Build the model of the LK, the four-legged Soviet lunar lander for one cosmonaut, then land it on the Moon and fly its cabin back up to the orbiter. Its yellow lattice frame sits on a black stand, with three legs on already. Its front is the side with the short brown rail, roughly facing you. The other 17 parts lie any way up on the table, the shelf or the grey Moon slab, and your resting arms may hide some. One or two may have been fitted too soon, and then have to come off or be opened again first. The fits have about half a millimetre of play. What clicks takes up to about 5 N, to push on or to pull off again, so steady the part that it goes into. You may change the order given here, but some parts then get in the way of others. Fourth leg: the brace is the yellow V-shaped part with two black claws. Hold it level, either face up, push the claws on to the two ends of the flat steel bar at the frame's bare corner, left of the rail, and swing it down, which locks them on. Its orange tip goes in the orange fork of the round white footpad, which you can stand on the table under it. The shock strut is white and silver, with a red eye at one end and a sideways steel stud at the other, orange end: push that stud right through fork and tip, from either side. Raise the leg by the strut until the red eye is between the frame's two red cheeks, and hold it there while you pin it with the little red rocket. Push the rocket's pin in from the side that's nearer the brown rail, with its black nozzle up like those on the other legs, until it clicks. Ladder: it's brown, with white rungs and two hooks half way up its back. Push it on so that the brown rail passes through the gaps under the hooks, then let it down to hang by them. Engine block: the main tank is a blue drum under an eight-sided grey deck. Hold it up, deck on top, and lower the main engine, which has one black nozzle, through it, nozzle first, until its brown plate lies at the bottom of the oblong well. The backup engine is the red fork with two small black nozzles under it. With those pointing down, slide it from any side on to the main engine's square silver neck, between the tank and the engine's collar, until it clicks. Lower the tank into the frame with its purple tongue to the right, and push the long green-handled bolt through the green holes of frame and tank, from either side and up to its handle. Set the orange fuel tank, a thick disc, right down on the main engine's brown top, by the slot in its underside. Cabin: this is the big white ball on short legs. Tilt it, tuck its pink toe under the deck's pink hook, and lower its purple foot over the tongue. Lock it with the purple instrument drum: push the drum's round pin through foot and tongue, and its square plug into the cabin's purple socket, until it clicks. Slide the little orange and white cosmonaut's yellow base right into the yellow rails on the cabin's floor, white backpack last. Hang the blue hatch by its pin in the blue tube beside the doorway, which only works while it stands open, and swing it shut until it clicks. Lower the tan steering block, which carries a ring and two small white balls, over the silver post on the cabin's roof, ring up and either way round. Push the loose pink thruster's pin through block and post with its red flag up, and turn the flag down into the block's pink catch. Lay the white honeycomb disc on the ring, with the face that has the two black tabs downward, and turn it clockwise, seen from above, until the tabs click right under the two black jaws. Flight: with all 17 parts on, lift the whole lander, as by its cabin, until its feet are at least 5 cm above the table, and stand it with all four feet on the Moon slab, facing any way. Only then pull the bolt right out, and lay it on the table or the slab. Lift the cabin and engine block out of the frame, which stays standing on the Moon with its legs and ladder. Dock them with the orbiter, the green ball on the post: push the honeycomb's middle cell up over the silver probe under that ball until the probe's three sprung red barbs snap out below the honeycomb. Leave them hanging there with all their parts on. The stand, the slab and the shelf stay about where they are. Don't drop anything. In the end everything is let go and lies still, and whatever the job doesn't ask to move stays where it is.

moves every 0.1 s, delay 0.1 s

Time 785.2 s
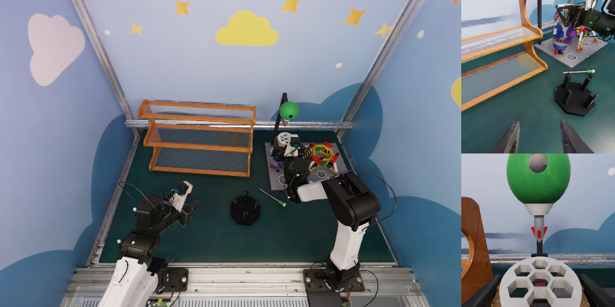C550 R564662404500486599600502500078 L474669337559534573578500437044

hold
hold
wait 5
R499501504
R499501507
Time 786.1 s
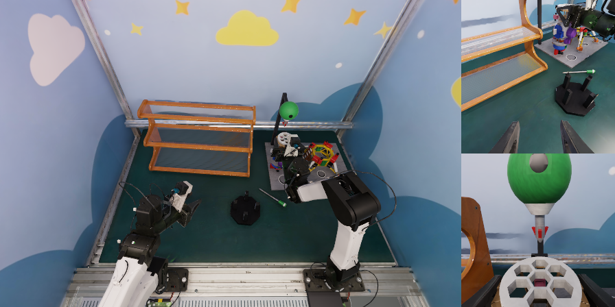C550 R564663404500486599600502500078 L474669337559534573578500437044

R499500510
R500498511
R500498512
R499500512
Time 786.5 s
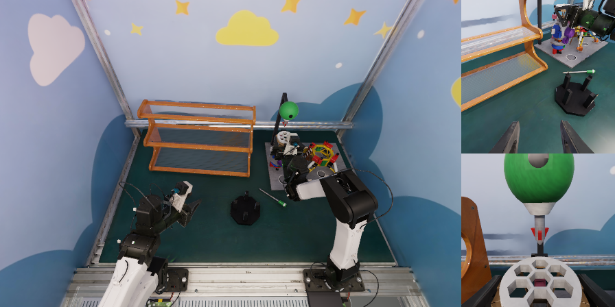C550 R564662407500484599600502500078 L474669337559534573578500437044

R499502512
R498504511497499499490
R498504512497499499490
R499504512497499499490
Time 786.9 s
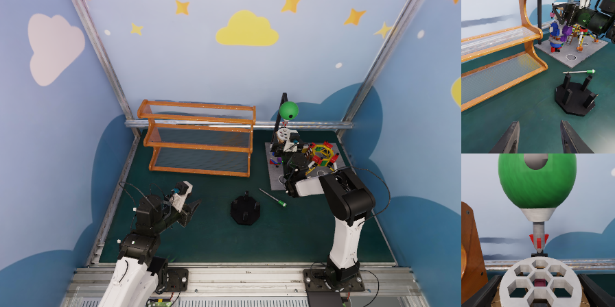C550 R564661411500483599600503500078 L474669337559534573578500437044

R499505513497500499490
R499506512496500499490
R498506512497500499490
R498505512497499499490
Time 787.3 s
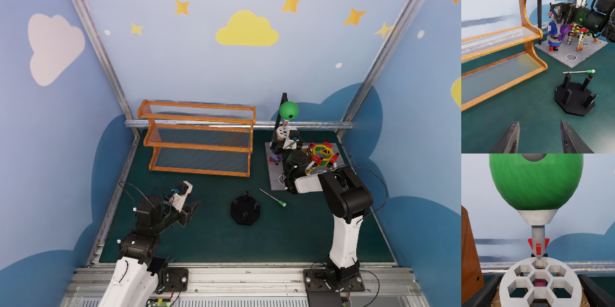C550 R564661414500484599600503500078 L474669337559534573578500437044

R499505509497499499490
R499504509497499499490
R499504509497500499490
R498503509
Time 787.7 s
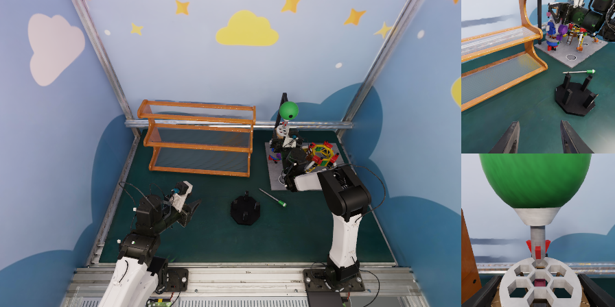C550 R564662417500484599600502501078 L474669337559534573578500437044

R499503509
R500503510
R500503509
R500503506
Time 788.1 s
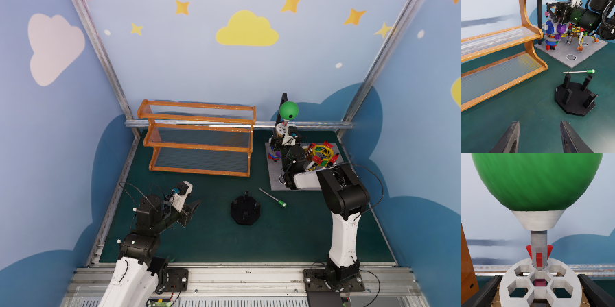C550 R564661419500484599600502501078 L474669337559534573578500437044

R499504503
R499504502
R498503502
R498503502
R498503502
R498503502
R498503502
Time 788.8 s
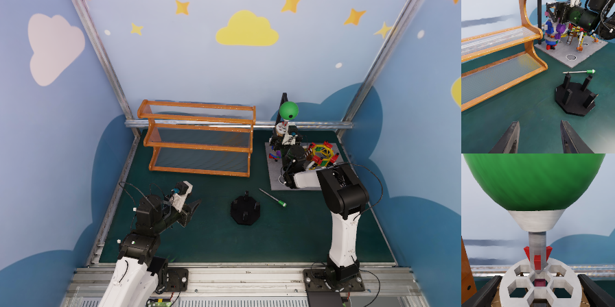C550 R564662420500485599600502500078 L474669337559534573578500437044

R499503502
R499502501
hold
hold
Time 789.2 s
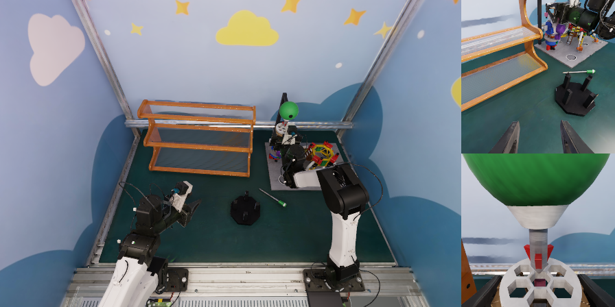C550 R564663420500486599600502500078 L474669337559534573578500437044

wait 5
R499497500
R499496500
R499494499
R499492499
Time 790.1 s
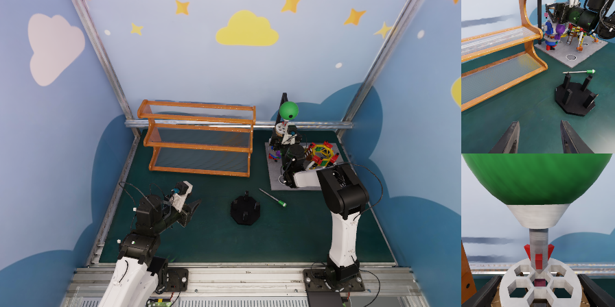C550 R564663420500487599600502500078 L474669337559534573578500437044

R500490499
R500486498
R500483498
R500480497
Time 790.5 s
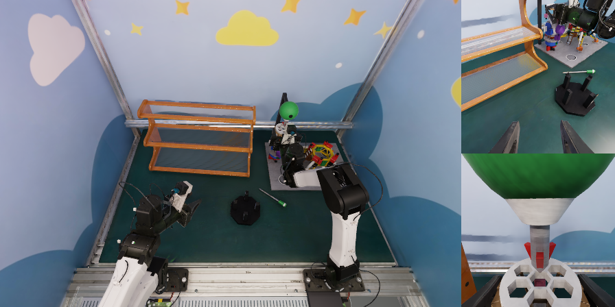C550 R564664421500489599600501500078 L474669337559534573578500437044

R500476496
R500473496503500501490
R501472495504500501490
R501471495504500501490
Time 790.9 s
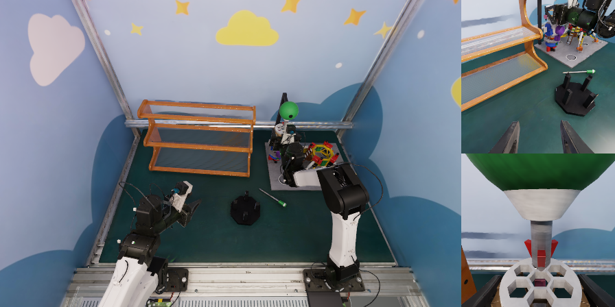C550 R564664421500491600600500500078 L474669337559534573578500437044

R501472494505500501490
R501473494505500501490
R501473494505500502490
R501473494505500502490
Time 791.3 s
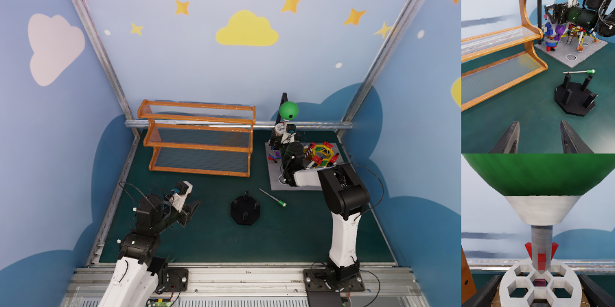C550 R564664421500492600600500500078 L474669337559534573578500437044

R501473494505500501490
R501473494505500501490
R501473494505500501490
R501472494505500501490
R501472494506500501490
R501472494506500501490
R501472494506500501490
R501472494506500501490
R501472494506500501490
R501472494506500501490
R501474495505500501490
R501482496504500501490
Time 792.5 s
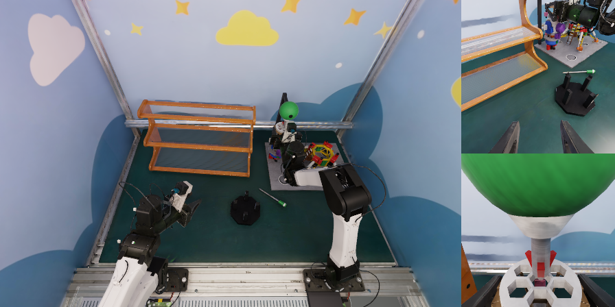C550 R564659420500488599600501500078 L474669337559534573578500437044

R500493498
R500495499
R500495499
R500495499
R500495499
R500495499
R500495499
R500495499
R500495499
R500495499
R500495499
R500492499
R500489498
R501485498503500501490
R501482498504500501490
R501478497504500501490
R500475497505500501490
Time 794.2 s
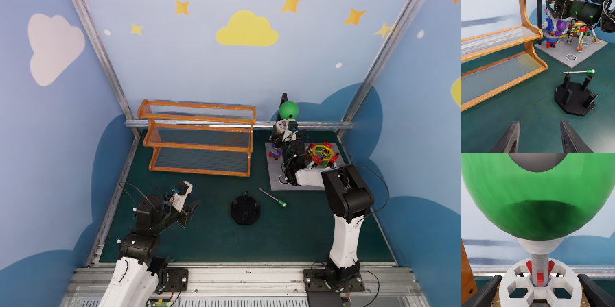C550 R564659420500489599600501501078 L474669337559534573578500437044

R501472497506500502490
R501469497507500502490
R501465497508500502490
R501461496509500503490
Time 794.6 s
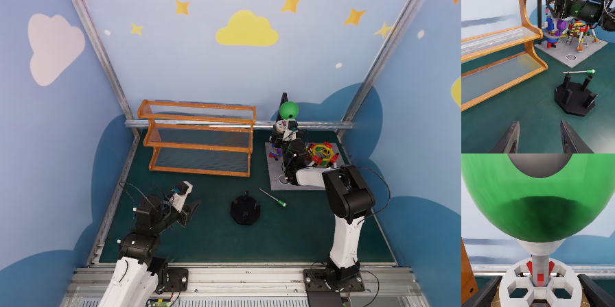C550 R564658420499490600600501501078 L474669337559534573578500437044

R501459496509500503490
R501456496510500503490
R501466498508500502490
R500478499505500502490
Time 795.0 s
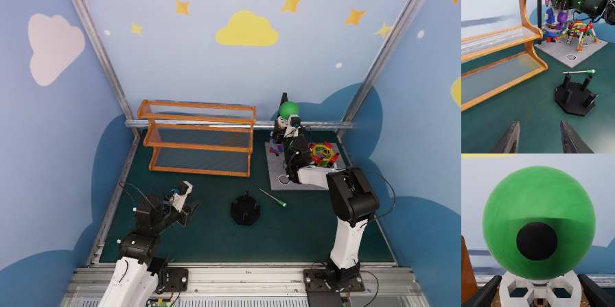C550 R564651419500485599600502501078 L474669337559534573578500437044

R501474499506500502490
R501470498507500502490
R501470498507500502490
R501470498507500502490
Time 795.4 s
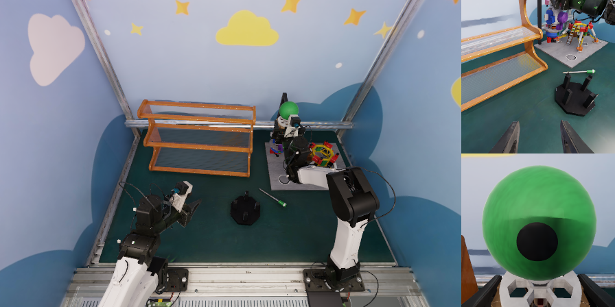C550 R564651419500485599600502501078 L474669337559534573578500437044

R501470498507500502490
R501470498507500502490
R501470498507500502490
R501470498508500502490
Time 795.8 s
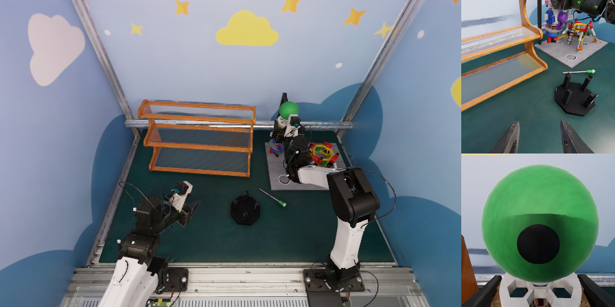C550 R564651419499486599600502501078 L474669337559534573578500437044

R501470497508500503490
R502470497508500503490
R502470497508500503490
R502470497508500503490
R501470497509500502490
R501470497509500502490
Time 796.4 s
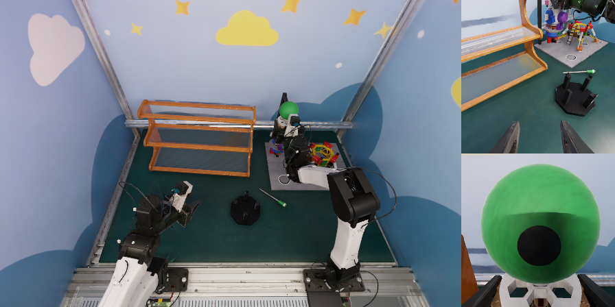C550 R564651419499487599600502501078 L474669337559534573578500437044

R501471497509500503490
R501471497509500503490
R502471497509500503490
R500500500500500500490
hold
hold
hold
hold
R500500500
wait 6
R500504500499500500490
R500507500
R499510501498500499490
R499513501
R500516501497500499490
R500519501496500499490
R500519501496500499490
R499519501496500499490
R500518501496500499490
R500519501496500499490
R500519501496500499490
R500519501496500499490
R499518501496500499490
R500518501496500499490
R500518501496500499490
R500518501496500499490
R499518501496500499490
R499518501496500499490
R499518501496500499490
R500518501496500499490
R500518501496500499490
R500518501496500499490
R500518501496500499490
R500518501496500499490
R500517501496500499490
R499517501496500499490
R499517502496500498490
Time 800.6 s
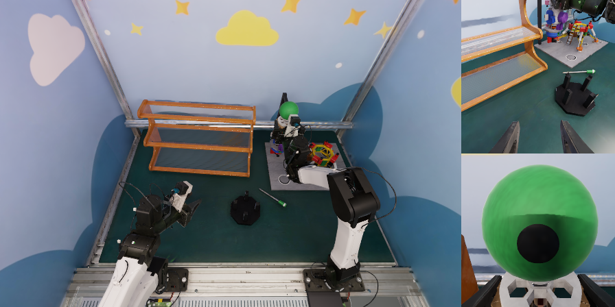C550 R564651419499486599600502501078 L474669337559534573578500437044

R499517502496500498490
R499517502496500498490
R499517503496500498490
R499517503495500498490
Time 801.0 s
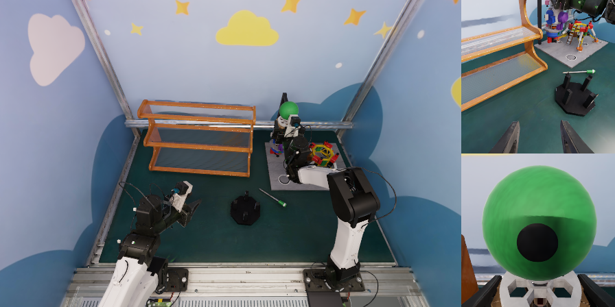C550 R564651419499486599600502501078 L474669337559534573578500437044

R499517503495500498490
R499517503495500498490
R499517503495500498490
R499517503495500498490
R499517503495500498490
R499517503495500498490
R499516502495500498490
R499515502496500499490
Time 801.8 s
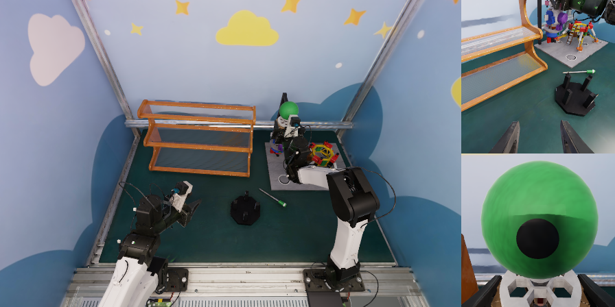C550 R564652419499487599600502501078 L474669337559534573578500437044

R500511501496500499490
R500510501497500499490
R500510501497500499490
R500510501497500499490
R500510501497500499490
R499510501497500499490
R500510501496500499490
R500510501496500499490
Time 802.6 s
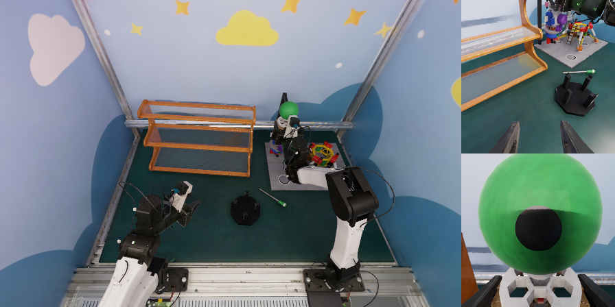C550 R564652419499487599600502501078 L474669337559534573578500437044

R499510501496500499490
R500510501496500499490
R500510501496500499490
R500513501496500499490
R500516501496500499490
R500519501496500499490
R500519501496500499490
R500518501495500499490
R500519501494500498490
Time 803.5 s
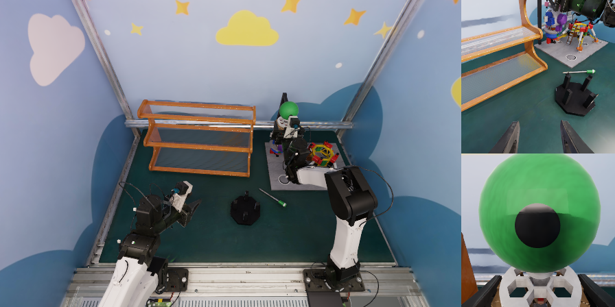C550 R564652419500485599600502501078 L474669337559534573578500437044

R500519501494500498490
R500519501494500498490
R500519501494500498490
R500519502494500498490
R499519502494500498490
R500518502494500498490
R500518502494500498490
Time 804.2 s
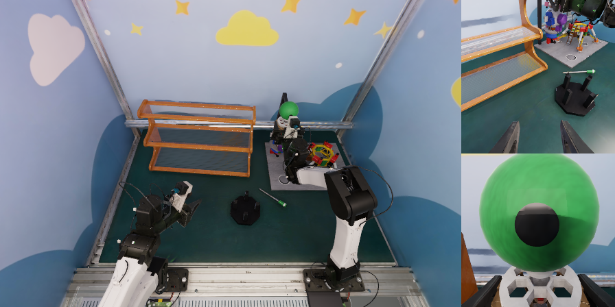C550 R564652419500484599600503501078 L474669337559534573578500437044

R500518502494500498490
R499518502494500498490
R499519502494500498490
R500518502494500498490
R500518502494500498490
R499519502493500498490
R500519502493500498490
R500518502494500498490
R499519502493500498490
R500518502493500498490
R500518502494500498490
R500518502494500498490
R499518502494500498490
R499519502493500498490
R500518502493500498490
R500519502493500498490
R500519502493500498490
R500518502493500498490
R500519502493500498490
R500519502493500498490
R500519502493500498490
R500519502493500498490
R499519502493500498490
R499518502494500498490
R500518502494500498490
R500518502494500498490
R500518502494500498490
R500518502494500498490
R499518502494500498490
R499518501494500498490
R500517501494500498490
R500518501494500498490
R499518502494500498490
R499517502494500498490
R500517502494500498490
R500518502494500498490
R499518501494500498490
R499518502494500498490
R500518502494500498490
R500517502494500498490
R499517502494500498490
R499518502494500498490
R500517502494500498490
R500517502494500498490
R499518502494500498490
R500517502494500498490
R499518501494500498490
R499518502494500498490
R500518502494500498490
R500518502494500498490
R499517501494500498490
R500517502494500498490
R500518502494500498490
R500518502494500498490
R499518501494500498490
R500517502494500498490
R500518502494500498490
R499518502494500498490
R499517502494500498490
R499518501494500498490
R500518502494500498490
R500518502494500498490
R500518501494500498490
R499518502494500498490
R499518502494500498490
R500517502494500498490
R500517501494500498490
R500518502494500498490
R499518502494500498490
R499517501494500498490
R500518502494500498490
R500518502494500498490
R500518502494500498490
R499518502494500498490
R500518501495500498516
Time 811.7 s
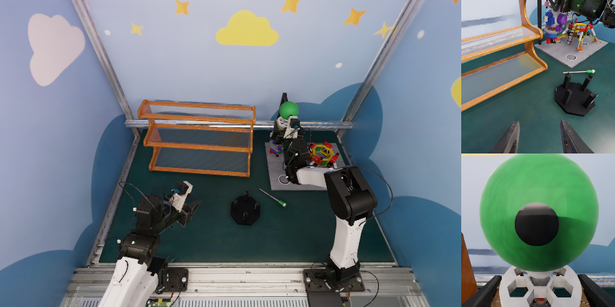C550 R564652419500484599600503501078 L474669337559534573578500437044

R500518501496500499516
R500517501497500499513
R500514502
R501510497
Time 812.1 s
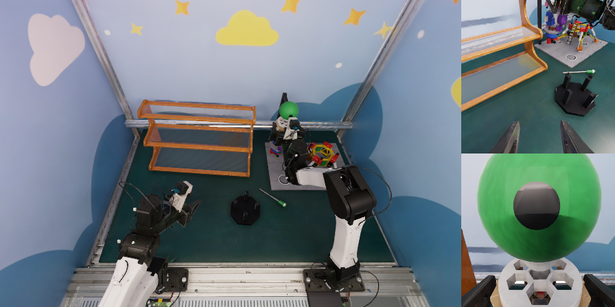C550 R564654419499485599600502501092 L474669337559534573578500437044

R501507492498501500500
R501507484
R501501477
R502493469
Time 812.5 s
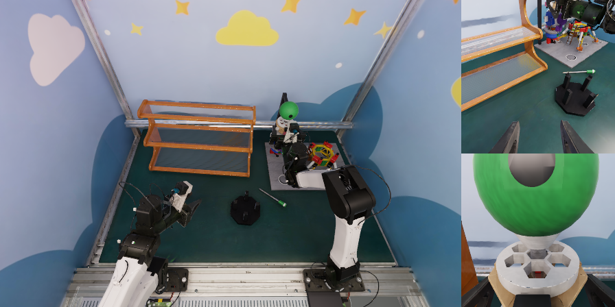C550 R565660416499489599600501501092 L474669337559534573578500437044

R500484465504501501500
R500481474505501502500
R501484477504502501500
R502489480502502501500
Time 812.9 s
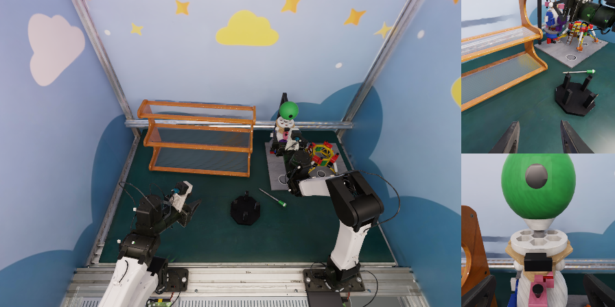C550 R564658408498486599600502502092 L474669337559534573578500437044

R502491478
R501489482
R501489485
R501491486
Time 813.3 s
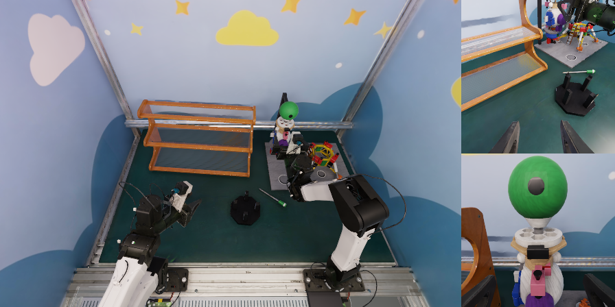C550 R565658403498486599600503502092 L474669337559534573578500437044

R500493487
R500493487
R500493487
R501493488
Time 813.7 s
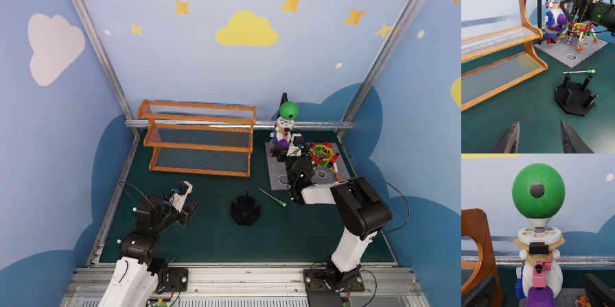C550 R564657400498486599600503502092 L474669337559534573578500437044

R501493491
R501493494
R501494495
R501494496
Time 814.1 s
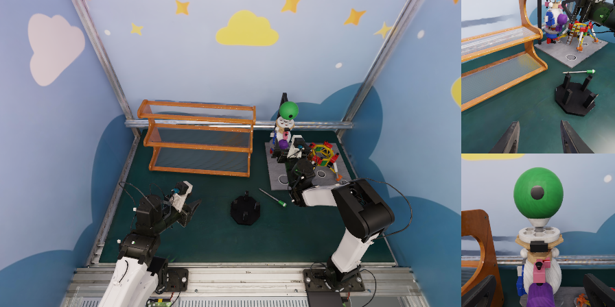C550 R564657398499485599600503502092 L474669337559534573578500437044

R501495497
R501498498
R501499498
R500499498
R500499498
R500499498
R500499498
R500499498
hold
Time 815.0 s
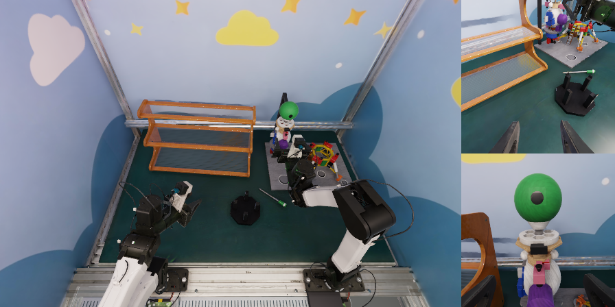C550 R564655397500484599600503501092 L474669337559534573578500437044

hold
R501503500
R500504501
R500503501
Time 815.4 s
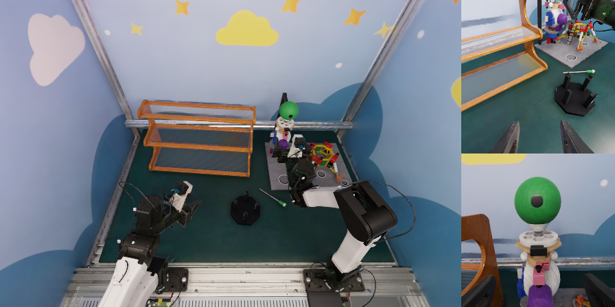C550 R564655397500485599600503500092 L474669337559534573578500437044

hold
hold
hold
hold
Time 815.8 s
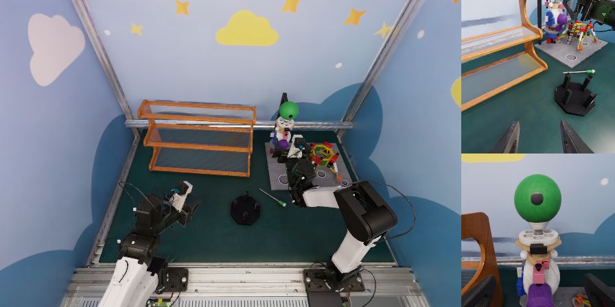C550 R564656397500485599600503500092 L474669337559534573578500437044

hold
hold
hold
hold
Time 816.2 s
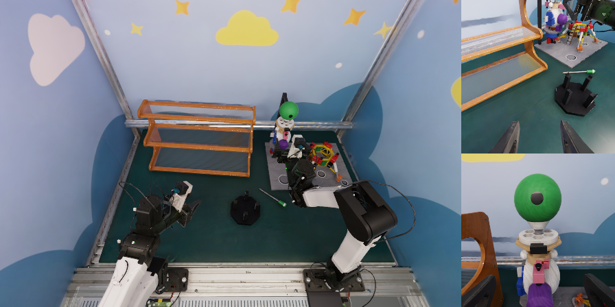C550 R564656397500485599600502500092 L474669337559534573578500437044

hold
hold
hold
hold
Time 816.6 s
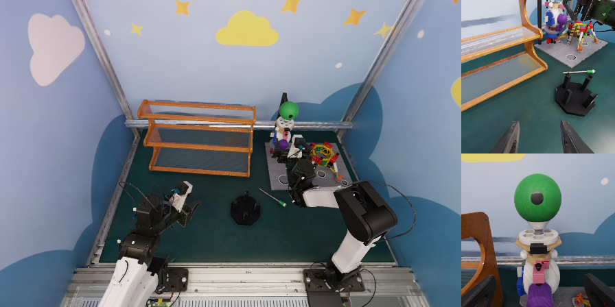C550 R564656397500485599600502500092 L474669337559534573578500437044

done
